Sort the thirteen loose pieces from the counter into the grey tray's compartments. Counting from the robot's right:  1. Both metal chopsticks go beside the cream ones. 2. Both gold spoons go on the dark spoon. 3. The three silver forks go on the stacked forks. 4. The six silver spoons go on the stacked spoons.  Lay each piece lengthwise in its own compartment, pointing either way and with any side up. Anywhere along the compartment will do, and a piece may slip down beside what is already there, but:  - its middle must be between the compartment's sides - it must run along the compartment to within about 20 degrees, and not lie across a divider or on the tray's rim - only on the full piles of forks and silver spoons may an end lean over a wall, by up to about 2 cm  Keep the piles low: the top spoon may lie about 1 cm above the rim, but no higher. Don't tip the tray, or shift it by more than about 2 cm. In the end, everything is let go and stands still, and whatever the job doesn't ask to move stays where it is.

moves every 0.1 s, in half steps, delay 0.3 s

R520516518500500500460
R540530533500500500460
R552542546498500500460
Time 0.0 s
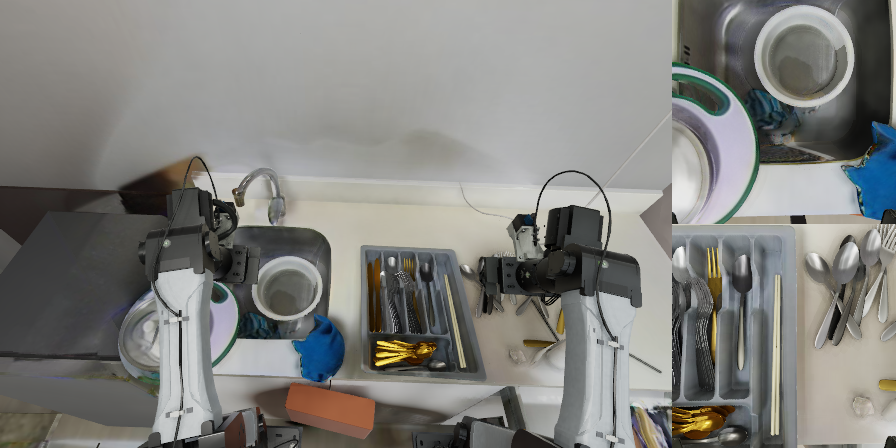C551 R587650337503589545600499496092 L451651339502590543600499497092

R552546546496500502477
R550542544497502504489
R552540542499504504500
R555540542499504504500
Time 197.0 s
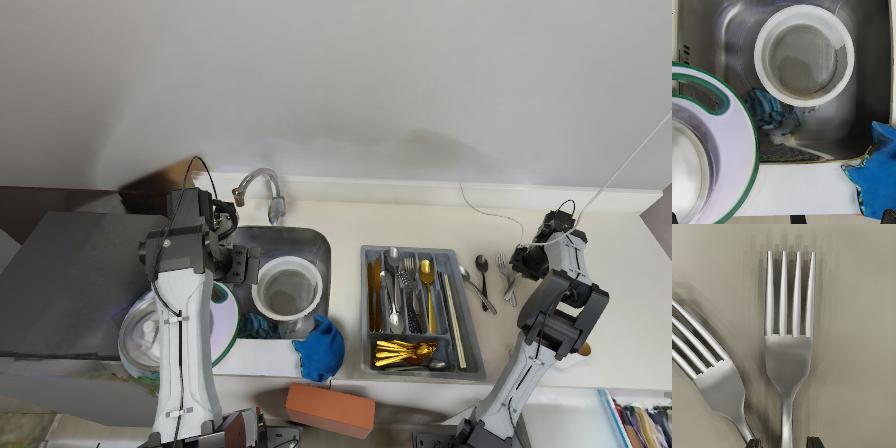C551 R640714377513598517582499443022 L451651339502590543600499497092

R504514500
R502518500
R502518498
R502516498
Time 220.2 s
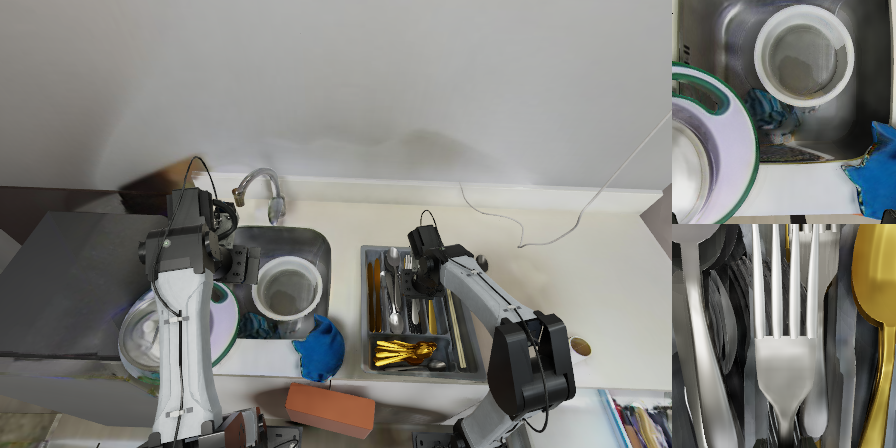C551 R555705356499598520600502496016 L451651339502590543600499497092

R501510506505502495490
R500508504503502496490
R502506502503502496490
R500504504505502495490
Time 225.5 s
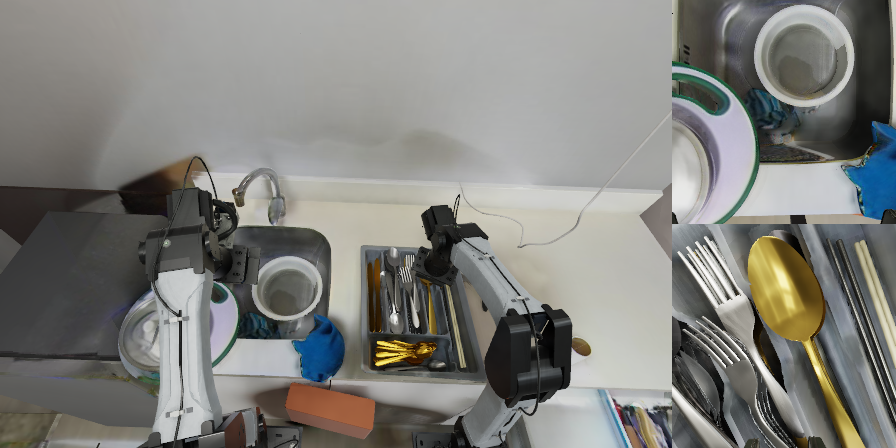C551 R565695362505598519588504453023 L451651339502590543600499497092

R541494525499554510500
R541494523499554510500
R541496521499554512500
R539494521499556512500
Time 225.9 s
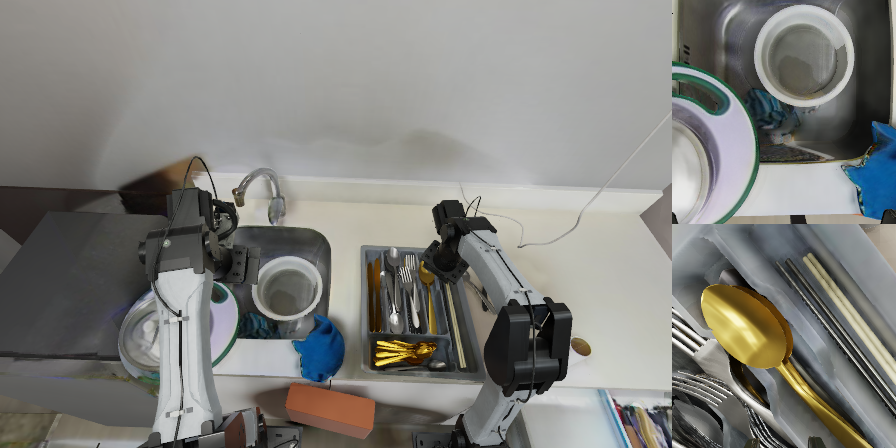C551 R573694365506599515569507428023 L451651339502590543600499497092

R539494519499556512500
R537496520499554512500
R536496518499554512500
R536498518500554514500
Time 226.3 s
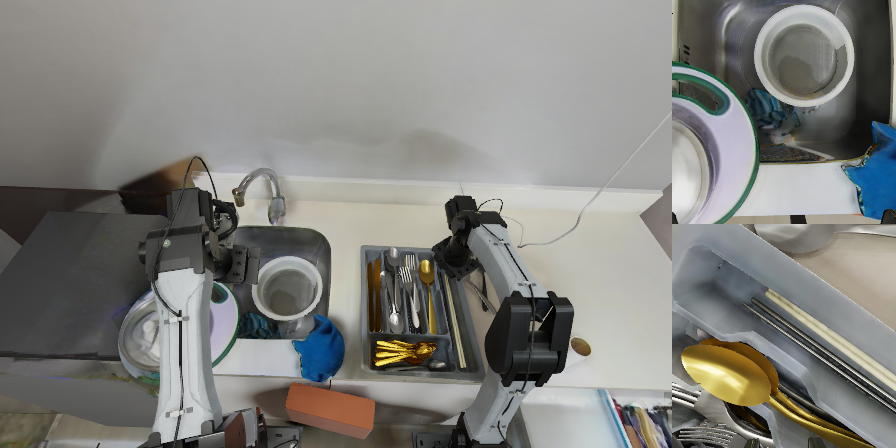C551 R580694367507599513549508413023 L451651339502590543600499497092

R536498518500556514500
R536498516500556514500
R534498516500554514500
R534498516502554514500
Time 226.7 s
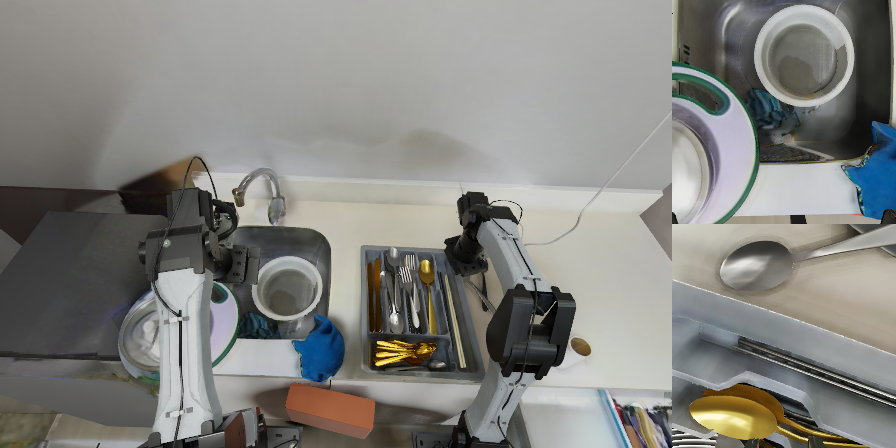C551 R588694368507599510520508402023 L451651339502590543600499497092

R536498516502554514500
R536500512500554514500
R538502511500556514500
R536506512500556514500
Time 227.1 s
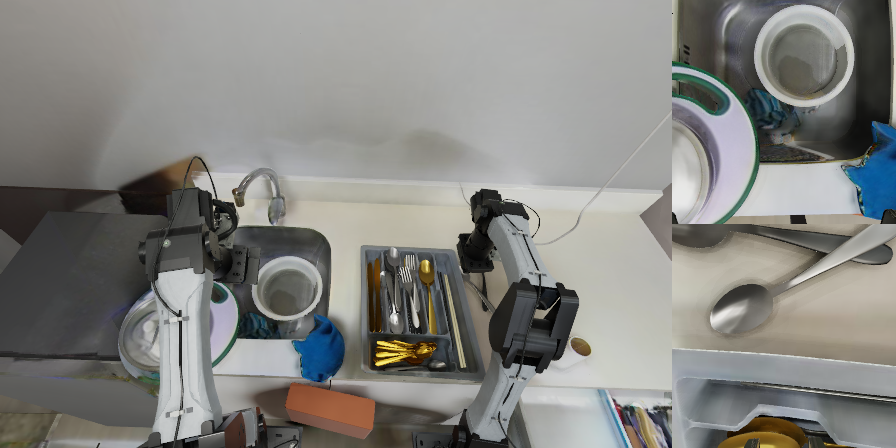C551 R595694369506600508492508401023 L451651339502590543600499497092

R536508512500556514500
R534512512500554516500
R532516512500554516500
R530522512500554516500
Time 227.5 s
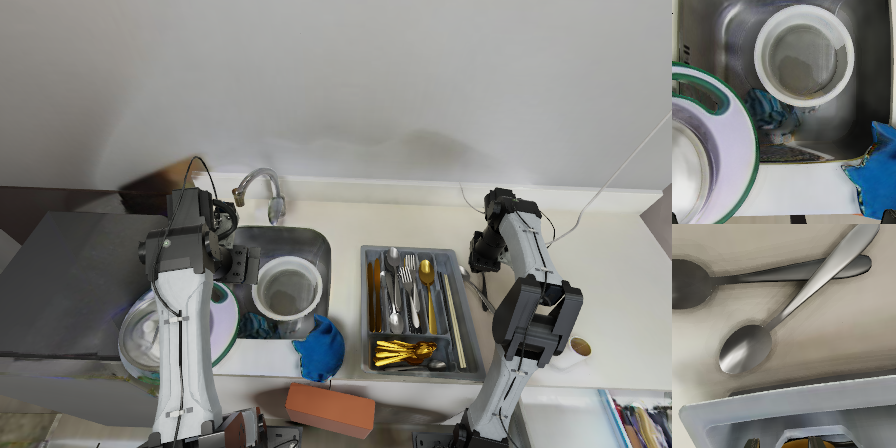C551 R602695369504600506464507407023 L451651339502590543600499497092

R526526513500554514500
R516534512499544512500
R507538511499530510500
R503538510497520510500
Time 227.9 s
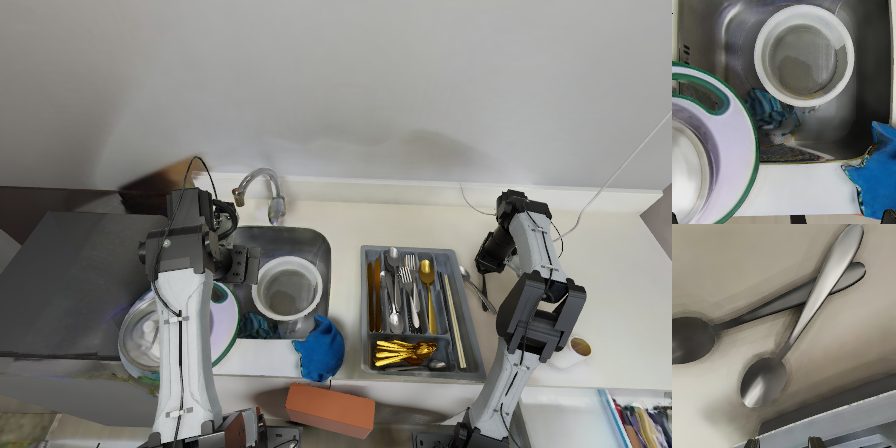C551 R608699369501600504440504420023 L451651339502590543600499497092

R500540502493514511500
R502542498493512511500
R500536500497508508500
R500532498497504508500
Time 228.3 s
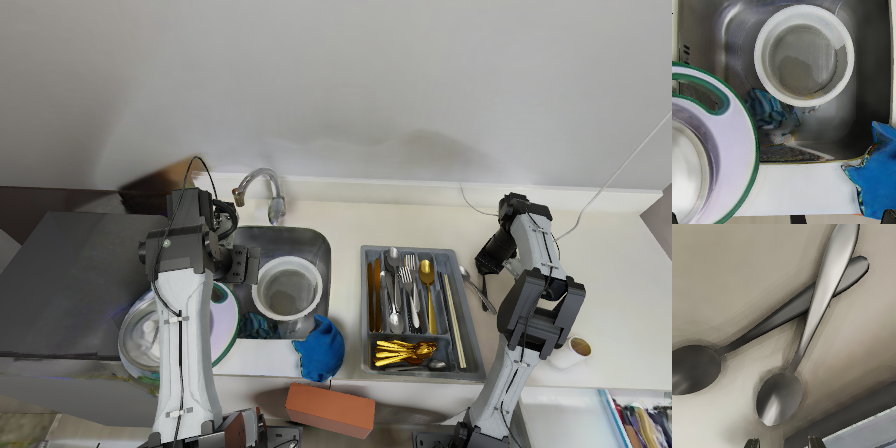C551 R610703370500600503430502428023 L451651339502590543600499497092

R498532496495502509500
R500532496497502508500
R500534496497502508500
R499530494495502509500
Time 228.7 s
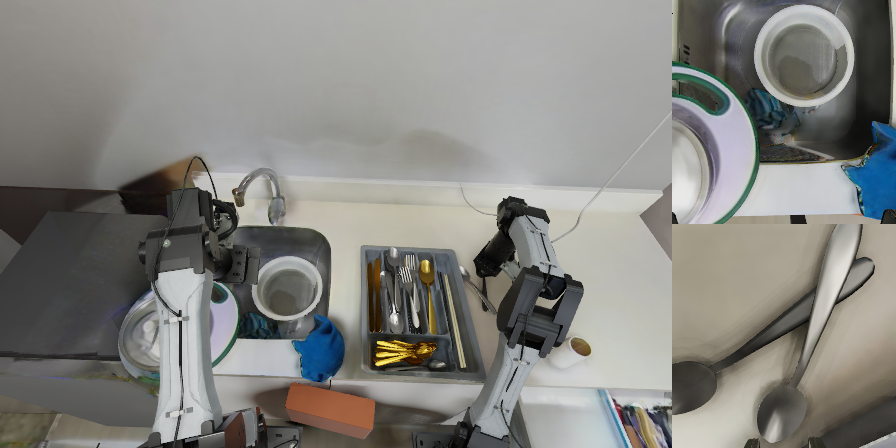C551 R610705370499600503429502430023 L451651339502590543600499497092

R498522496495502509500
R498520496497500506500
R498520496497500506500
R498518496497500506500
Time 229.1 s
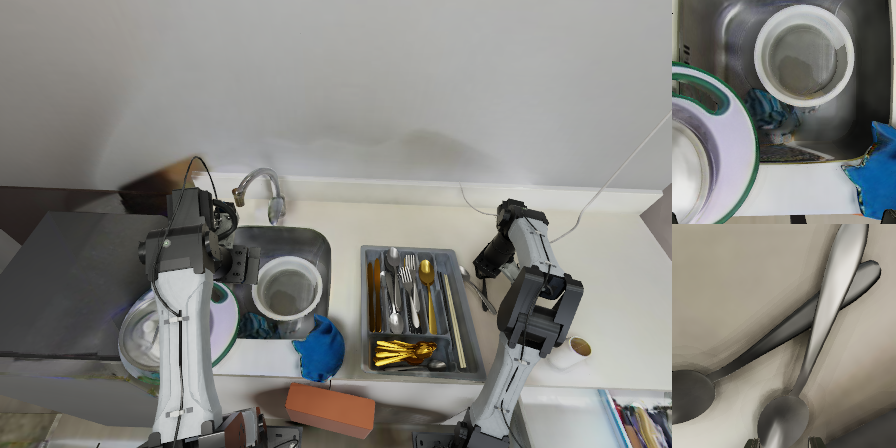C551 R610707370499600503428502430023 L451651339502590543600499497092

R498516496497500506500
R498514496497500506500
R498514496497500506500
R498514498497500506500
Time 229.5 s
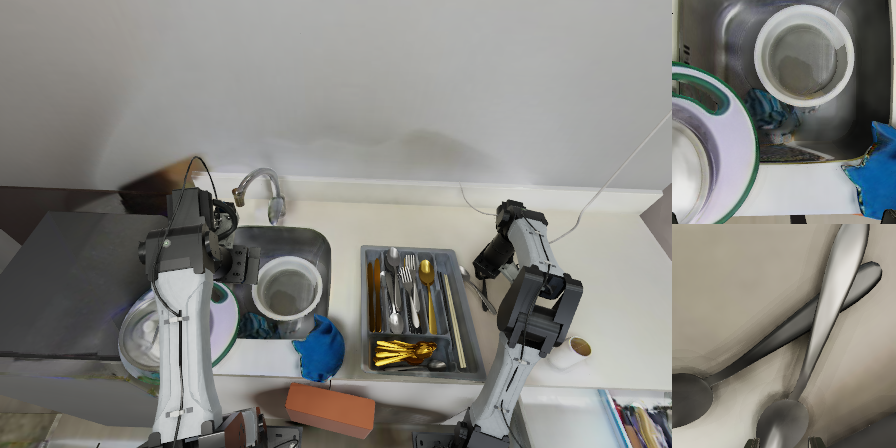C551 R610708370499600503428502430023 L451651339502590543600499497092

R498514496497500506500
R498514498497500506500
R498514498497500506500
R498514496497500506500
R498514498497500506500
R498514498497500506500
R498514498497500506500
R498514498497500506500
R498514498497500506500
R498512498497502506500
R498506500
hold
R498496502
R500496502
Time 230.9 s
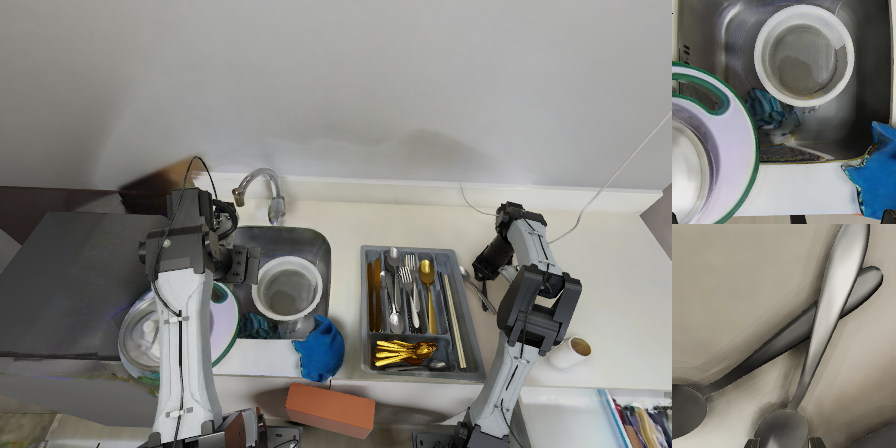C551 R610710369498600501428499431023 L451651339502590543600499497092

R500496502
R500496502
R500496502
R497504492502500500505
R494512481502500500505
R493524477
R496514484
R500502498506500499500
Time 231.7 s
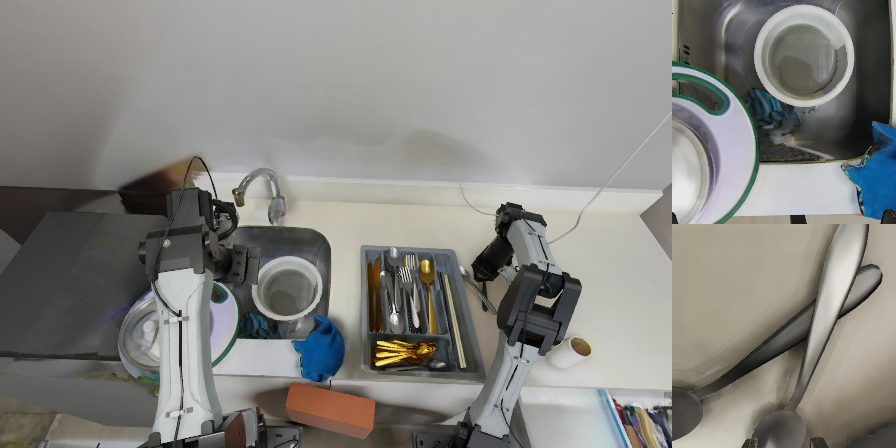C551 R610713368496600500428498431028 L451651339502590543600499497092

R500498500506500499500
R500498500506500499500
R500502496
R500504496
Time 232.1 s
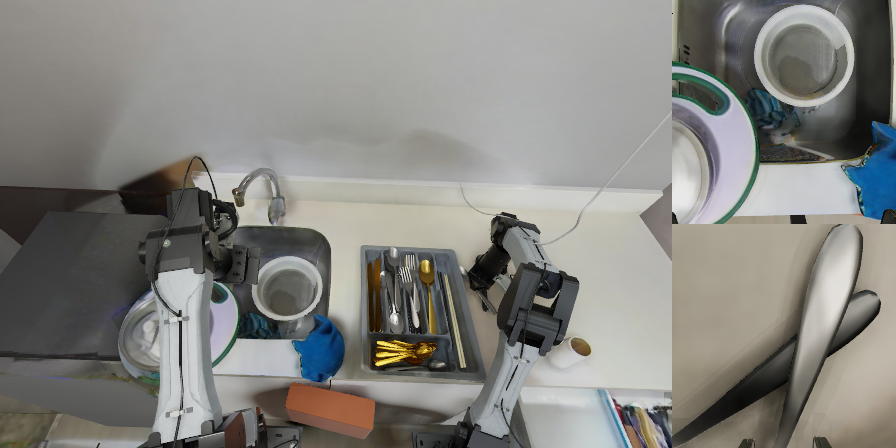C551 R609718367496600499428496431028 L451651339502590543600499497092

R500502496
R500502496
R500502496
R500498496
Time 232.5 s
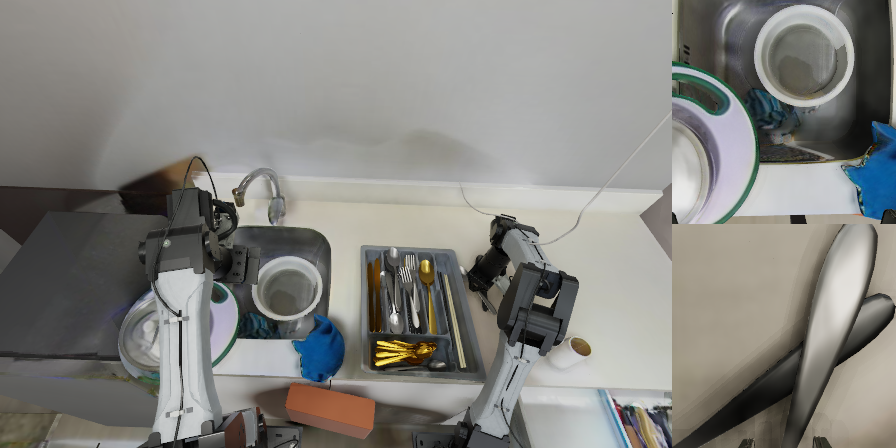C551 R609720367496600500428497431028 L451651339502590543600499497092

R500496496
R500496496
R500496496
R500496496
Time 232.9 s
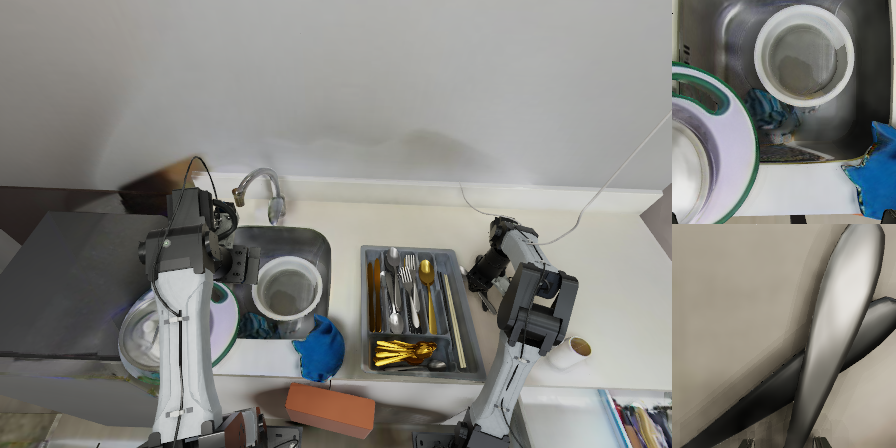C551 R609721367496600500428497431028 L451651339502590543600499497092

R500492498
R500490500
R500488502
R500488502
R500488502
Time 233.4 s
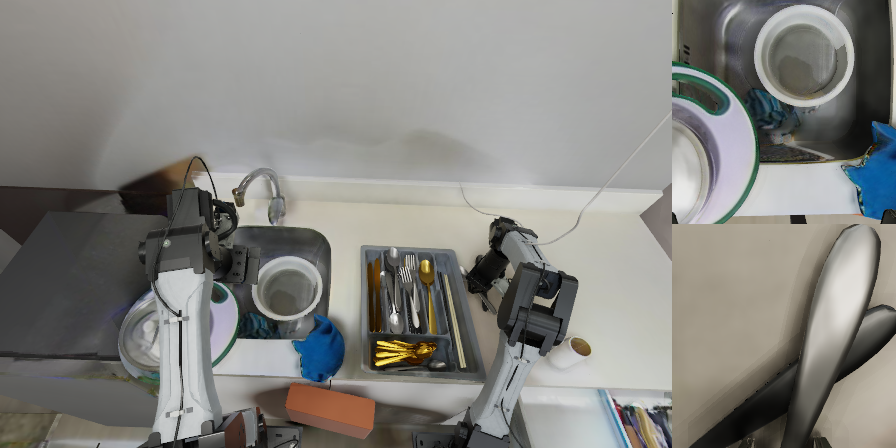C551 R609722366496600500428497431028 L451651339502590543600499497092

R500488502
R500488502
R500488502
R500490502
R500494502
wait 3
R500500500500500498472
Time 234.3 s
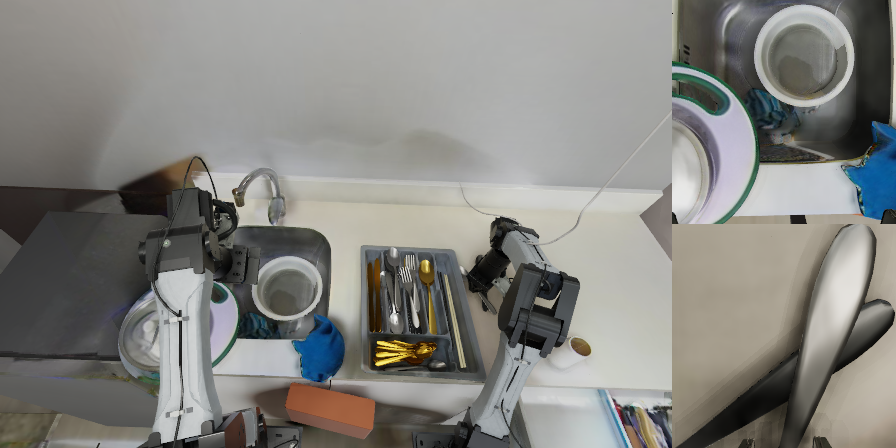C551 R609720366496600501428498431028 L451651339502590543600499497092

R500500500500500498472
R500500498500500500490
R500500500500500500490
R498498500500500500490
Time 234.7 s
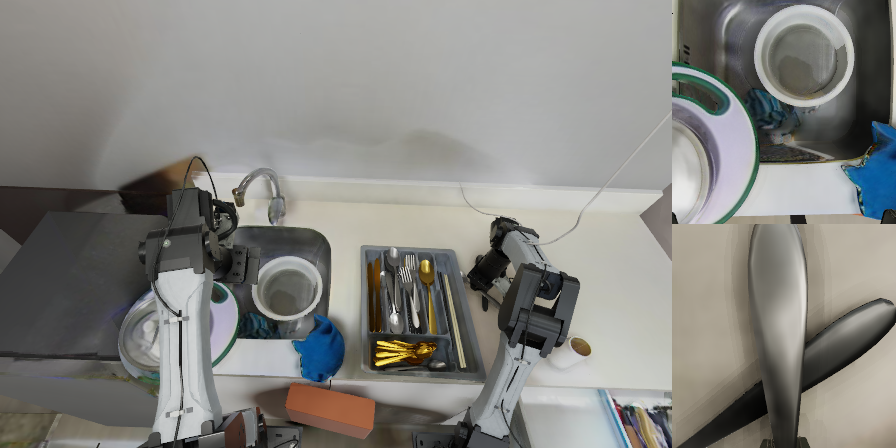C551 R609721366496600501428498431010 L451651339502590543600499497092

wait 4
R509486509506500497491
R518474514510500497490
R532470514510498497491
R544470513510498497491
R536466518512498497491
R521462520512496497491
